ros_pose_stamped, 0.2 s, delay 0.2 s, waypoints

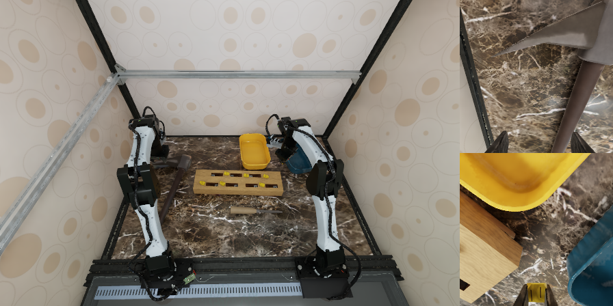R 459 -215 120, 4 0 -100, 70 -71 2, 16. L 436 393 157, 9 10 -99, -4 -99 -11, 55. Camera -127 72 886, 64 -2 -77, -2 -100 1
right_pose: {position: {x: 0.4590, y: -0.2150, z: 0.1205}, orientation: {x: 0.925, y: 0.379, z: 0.019, w: 0.005}}
right_gripper: {position: 0.0157}
left_pose: {position: {x: 0.4360, y: 0.3933, z: 0.1575}, orientation: {x: -0.997, y: 0.023, z: -0.043, w: 0.052}}
left_gripper: {position: 0.0553}

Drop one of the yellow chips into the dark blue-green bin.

right_pose: {position: {x: 0.4818, y: -0.2525, z: 0.1304}, orientation: {x: 0.937, y: 0.346, z: 0.052, w: 0.016}}
right_gripper: {position: 0.0007}
left_pose: {position: {x: 0.4356, y: 0.3931, z: 0.1573}, orientation: {x: -0.997, y: 0.028, z: -0.044, w: 0.052}}
left_gripper: {position: 0.0561}
